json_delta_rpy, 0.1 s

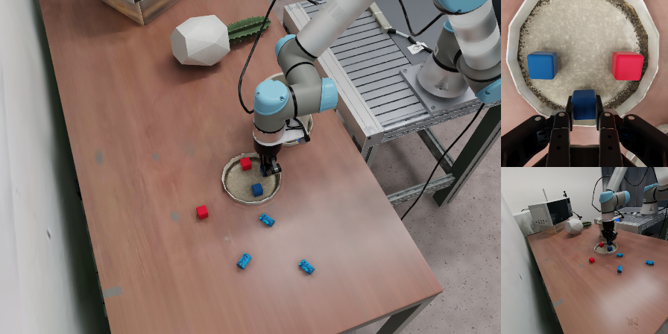R 596 77 32, 0 0 -100, 0 -100 0, 26. Camera 895 734 1153, -19 -51 -84, -93 36 0

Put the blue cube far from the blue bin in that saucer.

{"arm": {"position": {"x": -0.5, "y": 0.2, "z": -3.0}, "grip": 0.00}}
